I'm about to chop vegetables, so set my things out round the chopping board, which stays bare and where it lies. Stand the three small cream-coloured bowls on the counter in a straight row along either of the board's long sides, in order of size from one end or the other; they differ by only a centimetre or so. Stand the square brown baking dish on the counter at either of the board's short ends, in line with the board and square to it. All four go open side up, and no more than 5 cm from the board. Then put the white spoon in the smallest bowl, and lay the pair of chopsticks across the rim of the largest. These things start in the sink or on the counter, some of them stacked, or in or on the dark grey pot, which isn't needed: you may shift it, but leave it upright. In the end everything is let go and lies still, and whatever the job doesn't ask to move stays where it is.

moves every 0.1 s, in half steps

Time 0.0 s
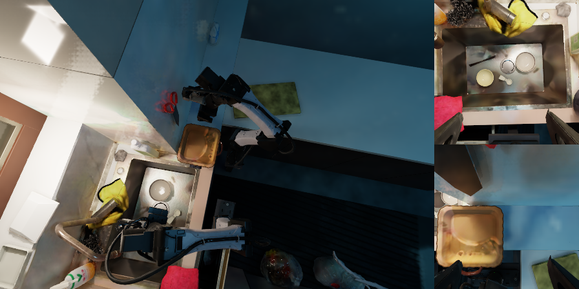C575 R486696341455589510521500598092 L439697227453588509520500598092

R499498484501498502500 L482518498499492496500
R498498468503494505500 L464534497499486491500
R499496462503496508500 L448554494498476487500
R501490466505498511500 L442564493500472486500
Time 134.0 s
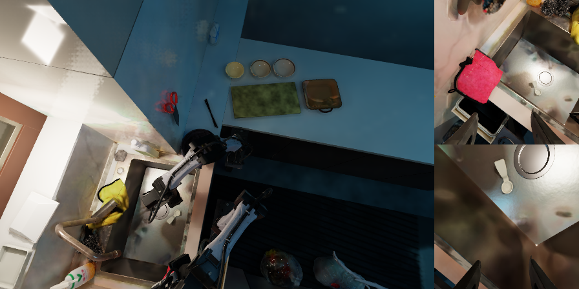C575 R450765250505598479445520581050 L462707185447581475456499590057

R455530437502482521500
R458536439502482521500
R456538435503482522500
R460534438503482522500
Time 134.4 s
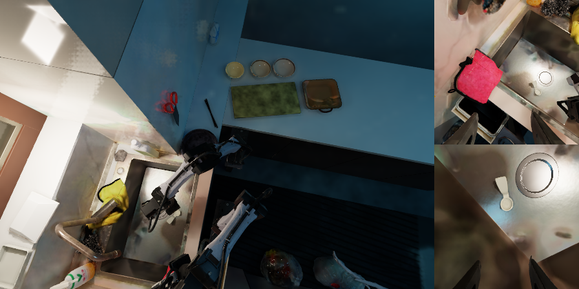C575 R445774242500598481439515577050 L462707185447581475456499590057

R463538438502482521500
R462542436502482521500
R464538440502482521500
R470544441502482521500
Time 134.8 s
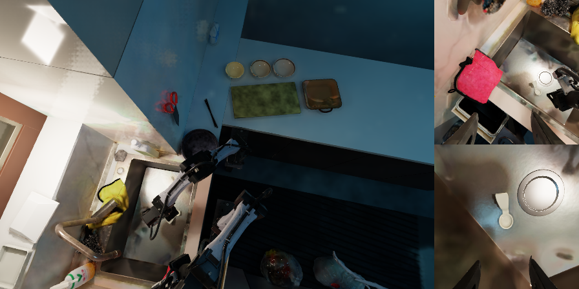C575 R441783236496598482434511574050 L462707185447581475456499590057

R470548441502484521500
R473542446502486518500
R479542454504486517500
R480536456501488516500
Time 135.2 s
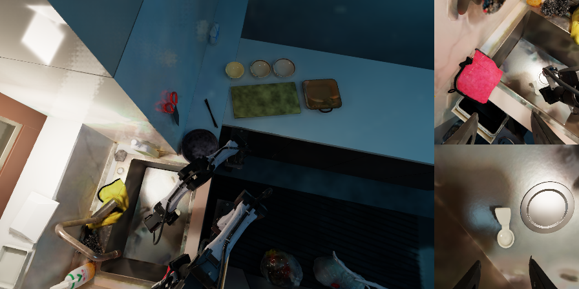C575 R438795230491598483429505570050 L462707185447581475456499590057

R480526460500488514500
R485520467499490513500
R484516470499492513500
R486512473500492510500
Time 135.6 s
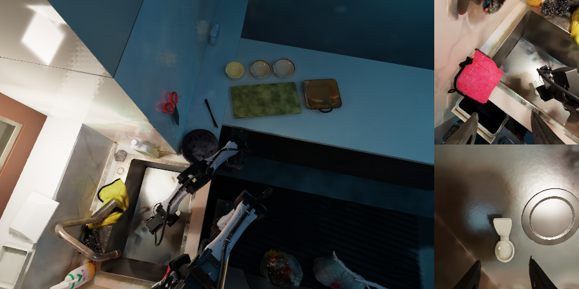C575 R437801228489598484428503569050 L462707185447581475456499590057

R489508473500492510500
R489504473498492508500
R490502475497494509500
R490502475497494509500
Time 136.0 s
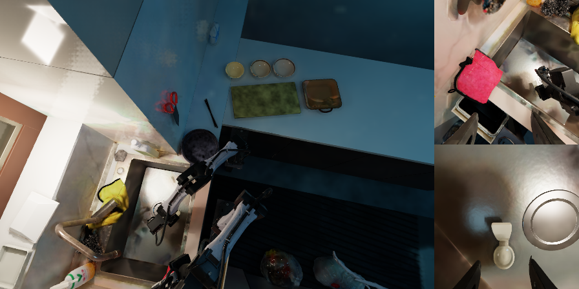C575 R436804227488598483427503569050 L462707185447581475456499590057

R494504477498494508500
R499512481502494506500
R499510484501494504500
R497502481499494506500
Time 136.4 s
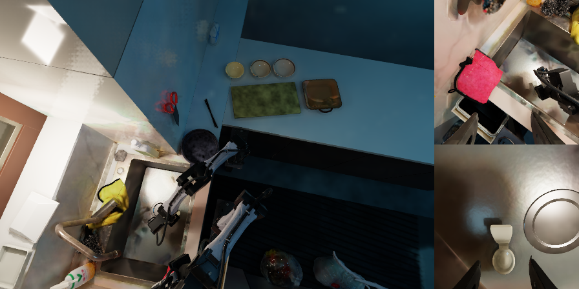C575 R437807227488598484427502569050 L462707185447581475456499590057

R493490478498494508500
R492486477498494508500
R493488478497494507500
R493486478497494507500
R493486478497494507500
R493486478497494507500
R493486478497494507500
R493486478497494507500
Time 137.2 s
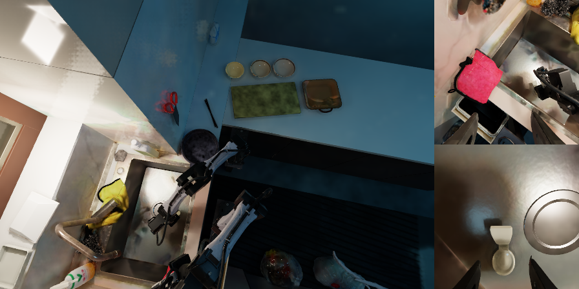C575 R436807227488598484427502568050 L462707185447581475456499590057

R493488478497494507500
R494492485499496506500
R497496492
hold
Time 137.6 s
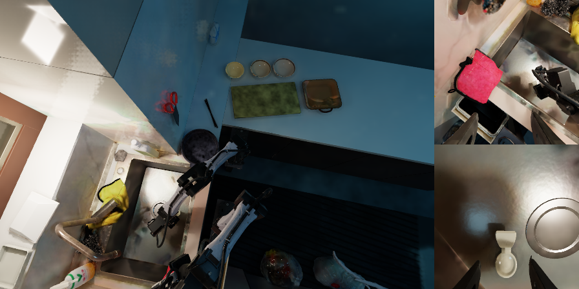C575 R436806225486597483426501567050 L462707185447581475456499590057

hold
hold
hold
hold
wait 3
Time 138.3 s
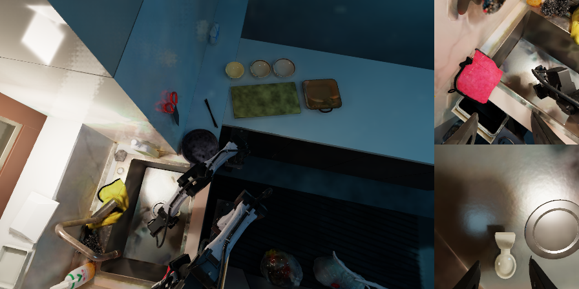C575 R436805225485597483426500567050 L462707185447581475456499590057

hold
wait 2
R499510498
R497520495
R498528494
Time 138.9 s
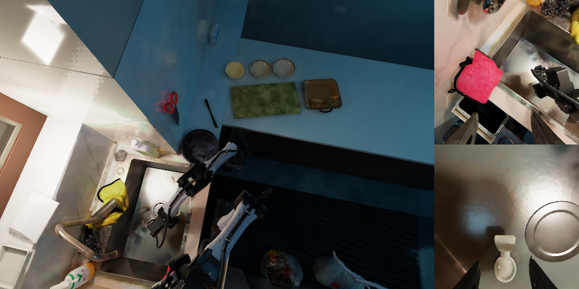C575 R435807224485597483426500567050 L462707185447581475456499590057

R499532496
R499530496
R498526497
R496526498
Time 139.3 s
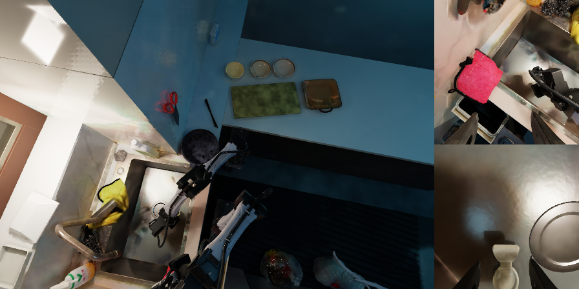C575 R435813224486598483425500567050 L462707185447581475456499590057

R498526497
R499528498
R499526498
R499516498
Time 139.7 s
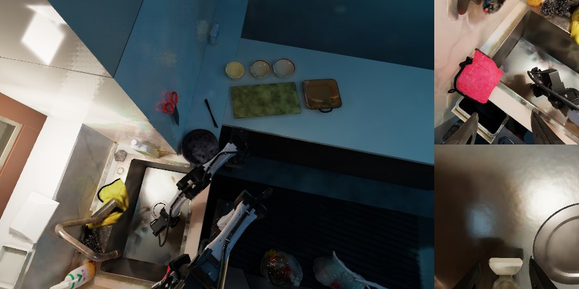C575 R436818224486598483425500567050 L462707185447581475456499590057

R499506498
R496498498
R496496498
R496496498498502501460
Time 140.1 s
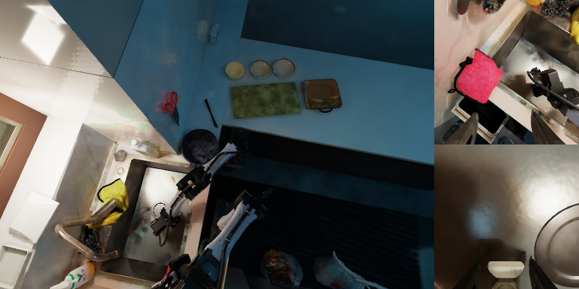C575 R436818224486598483425500567041 L462707185447581475456499590057

R496496498498502501460
R496496498498502501470
R496496498498502501474
R496496498498502501474
